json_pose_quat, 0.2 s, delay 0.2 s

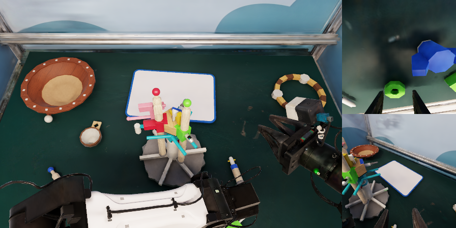R 268 -203 252, 79 54 -29, 59 -80 9, 30. L 106 -62 26, 0 -2 -100, -18 -98 2, 43. Camera 4 10 703, 54 -1 -84, -1 -100 1
{"right": {"position": [0.268, -0.203, 0.252], "rotation": [0.151, -0.754, -0.274, -0.577], "gripper": 0.030}, "left": {"position": [0.106, -0.062, 0.026], "rotation": [0.009, 0.996, -0.092, -0.002], "gripper": 0.043}}

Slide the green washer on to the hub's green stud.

{"right": {"rotation": [0.151, -0.754, -0.275, -0.577], "gripper": 0.032}, "left": {"position": [0.104, -0.058, 0.013], "rotation": [0.004, 0.995, -0.097, 0.002]}}
